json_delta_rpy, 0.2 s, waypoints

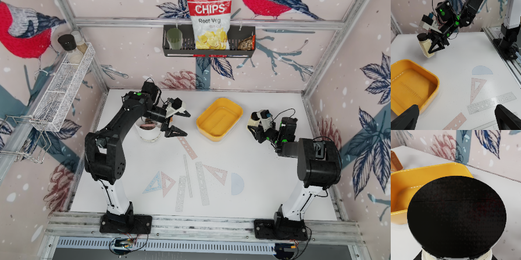R 446 -232 93, 71 60 -37, 63 -78 -5, 42. L 341 77 240, -9 -91 -41, -100 9 1, 88. Camera -173 17 969, 55 2 -83, 3 -100 -1

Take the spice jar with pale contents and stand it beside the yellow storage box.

{"right": {"position": {"x": 16.1, "y": -26.6, "z": -22.3}, "rotation": {"roll": -0.9, "pitch": -2.1, "yaw": -6.1}, "grip": 0.00}, "left": {"grip": 1.00}}
